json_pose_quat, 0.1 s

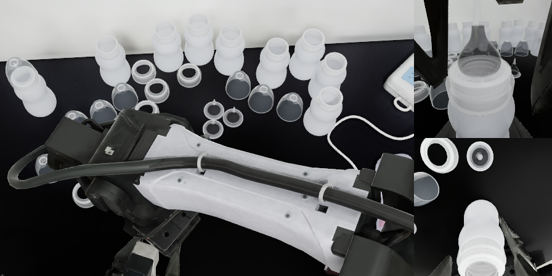R 130 63 99, -2 -1 -100, -60 -80 2, 59. L 126 63 43, 96 -27 -7, -27 -96 -2, 48. Camera -23 -10 745, 40 1 -92, 4 -100 0
{"right": {"position": [0.130, 0.063, 0.099], "rotation": [0.009, 0.949, -0.314, -0.005], "gripper": 0.059}, "left": {"position": [0.126, 0.063, 0.043], "rotation": [0.086, 0.723, -0.108, 0.677], "gripper": 0.048}}

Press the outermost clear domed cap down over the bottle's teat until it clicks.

{"right": {"position": [0.130, 0.062, 0.099], "rotation": [0.009, 0.942, -0.335, -0.005], "gripper": 0.060}, "left": {"gripper": 0.036}}
